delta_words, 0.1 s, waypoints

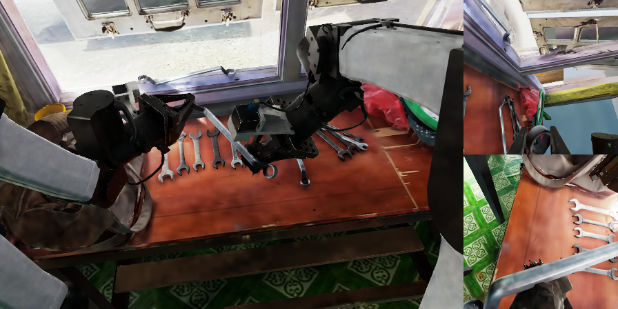R 20 418 368, -65 76 -1, -28 -22 94, 23. L -106 392 484, 63 8 77, 20 -98 -6, 23. Camera 558, -4 75 66, 100 6 0

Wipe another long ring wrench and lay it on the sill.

R left 40 away 60 tipaway 1 tipleft 1 close 23 L right 2 cw 1 close 23
